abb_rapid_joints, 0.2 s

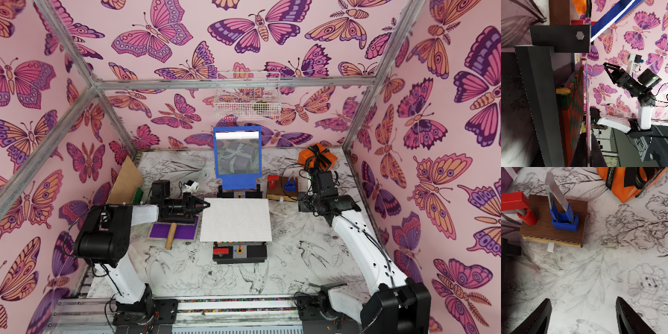R joints 10 70 58 -45 6 7, 316 -267 178, 57 0 -82, 0 -100 0, 60. L joints -4 107 48 15 81 -46, 332 118 125, 5 -99 -10, 1 -9 100, 2. Camera -93 -46 888, 63 -1 -78, -2 -100 -1
T_ROB_R: MoveAbsJ [9.7,70.2,58.1,-44.9,5.6,7.4], vmax, fine, tool0;
T_ROB_R: g_MoveTo 59.9;
T_ROB_L: MoveAbsJ [-3.8,107.3,47.8,14.8,81.1,-46.0], vmax, fine, tool0;
T_ROB_L: g_MoveTo 2.3;

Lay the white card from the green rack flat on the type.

T_ROB_L: MoveAbsJ [-3.6,107.7,46.7,18.2,81.5,-47.3], vmax, fine, tool0;
T_ROB_L: g_MoveTo 0.0;
